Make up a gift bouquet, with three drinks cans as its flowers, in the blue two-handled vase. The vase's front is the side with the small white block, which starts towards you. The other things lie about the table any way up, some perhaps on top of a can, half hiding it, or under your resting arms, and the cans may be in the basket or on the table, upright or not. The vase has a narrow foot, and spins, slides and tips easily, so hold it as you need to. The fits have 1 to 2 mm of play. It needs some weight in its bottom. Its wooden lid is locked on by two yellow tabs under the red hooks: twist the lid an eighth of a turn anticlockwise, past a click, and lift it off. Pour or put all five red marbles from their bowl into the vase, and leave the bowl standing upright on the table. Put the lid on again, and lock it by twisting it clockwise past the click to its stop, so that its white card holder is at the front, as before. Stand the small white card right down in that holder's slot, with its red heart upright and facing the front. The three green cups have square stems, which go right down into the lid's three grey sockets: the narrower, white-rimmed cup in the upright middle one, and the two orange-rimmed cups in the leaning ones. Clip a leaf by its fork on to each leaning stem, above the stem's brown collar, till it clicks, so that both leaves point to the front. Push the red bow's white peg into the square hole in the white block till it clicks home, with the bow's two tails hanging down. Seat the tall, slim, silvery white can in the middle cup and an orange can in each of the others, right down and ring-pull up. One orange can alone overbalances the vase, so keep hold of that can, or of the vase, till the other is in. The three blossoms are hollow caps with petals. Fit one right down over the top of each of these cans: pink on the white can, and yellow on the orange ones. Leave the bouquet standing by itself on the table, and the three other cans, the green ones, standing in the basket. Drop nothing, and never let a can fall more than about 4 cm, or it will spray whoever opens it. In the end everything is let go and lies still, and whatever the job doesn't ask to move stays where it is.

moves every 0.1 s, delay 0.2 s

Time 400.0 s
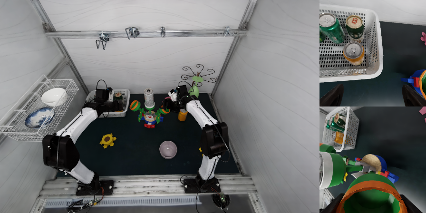C549 R505671396436570533577561519075 L422674403509574567599488499087

L478526524495499510500
L484517519498500507500
L488509516500500505500
L490503512502500504500
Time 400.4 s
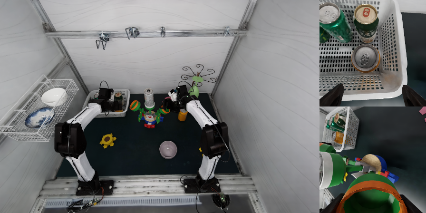C549 R505671396436570533577561519075 L416686410503580560600496501087

L492498511503500504500
L492495510503499503500
L492494508503499503500
L492494507503499503500
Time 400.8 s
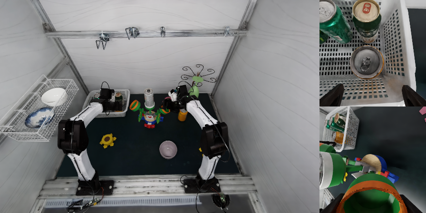C549 R505671396436570533577561519075 L416688412502580560600497500087

L492495506502499503500
L492495505502499503500
L493496505502499502500
L495498503
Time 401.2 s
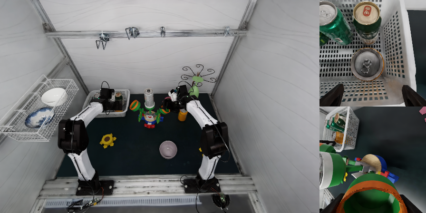C549 R505671396436570533577561519075 L415687413501579561600498500087

L497499501
hold
hold
hold
